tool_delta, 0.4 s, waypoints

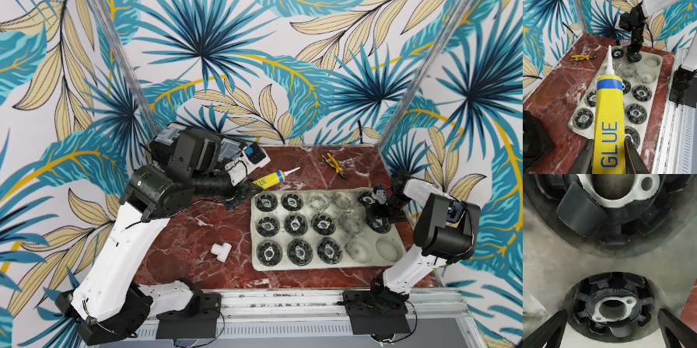R 487 823 413, -1 100 -2, 100 1 3, 91. L -5 446 318, 73 57 38, 42 7 -91, 28. Camera 862, 1 79 62, 100 -2 0

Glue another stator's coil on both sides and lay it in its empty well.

R504501514499501500501 L500500500500500500497
